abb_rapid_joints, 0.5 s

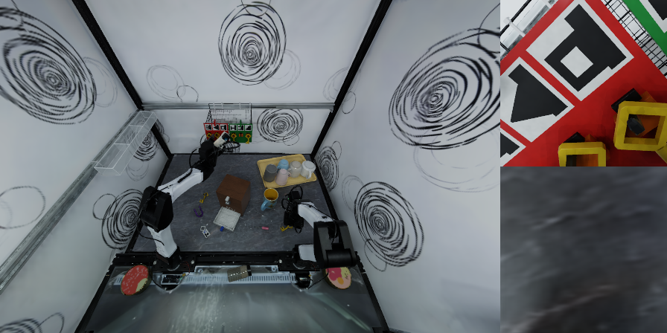R joints 2 77 33 -46 -1 18, 179 -297 13, 0 0 -100, -26 -97 0, 45. L joints -25 107 85 21 -24 44, 550 120 336, 100 -3 -1, -3 -71 -71, 46. Camera -121 -57 892, 64 -1 -77, -1 -100 1
T_ROB_R: MoveAbsJ [2.3,77.4,33.0,-45.8,-0.7,17.5], vmax, fine, tool0;
T_ROB_R: g_MoveTo 45.3;
T_ROB_L: MoveAbsJ [-25.1,107.3,84.7,21.1,-23.8,44.5], vmax, fine, tool0;
T_ROB_L: g_MoveTo 46.1;

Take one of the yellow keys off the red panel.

T_ROB_R: MoveAbsJ [2.2,77.3,32.4,-45.4,-0.6,17.4], vmax, fine, tool0;
T_ROB_R: g_MoveTo 46.2;
T_ROB_L: MoveAbsJ [-24.6,111.1,90.3,18.3,-24.8,42.1], vmax, fine, tool0;
T_ROB_L: g_MoveTo 46.2;
